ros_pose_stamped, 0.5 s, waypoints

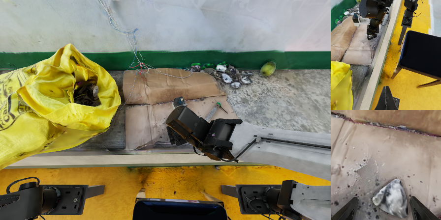R 238 -66 35, 46 22 -86, 35 -94 -5, 76. L 36 235 292, 21 -75 -63, -96 -27 0, 0. Camera 68 -5 547, 43 -1 -90, 0 -100 1
right_pose: {position: {x: 0.2384, y: -0.0658, z: 0.0355}, orientation: {x: -0.951, y: -0.165, z: -0.252, w: 0.071}}
right_gripper: {position: 0.0763}
left_pose: {position: {x: 0.0356, y: 0.2346, z: 0.2915}, orientation: {x: 0.719, y: -0.547, z: 0.343, w: 0.259}}
left_gripper: {position: 0.0000}

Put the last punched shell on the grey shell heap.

right_pose: {position: {x: 0.2392, y: -0.0716, z: 0.0247}, orientation: {x: -0.955, y: -0.162, z: -0.241, w: 0.062}}
right_gripper: {position: 0.0760}
left_pose: {position: {x: 0.0355, y: 0.2347, z: 0.2915}, orientation: {x: 0.719, y: -0.547, z: 0.342, w: 0.258}}
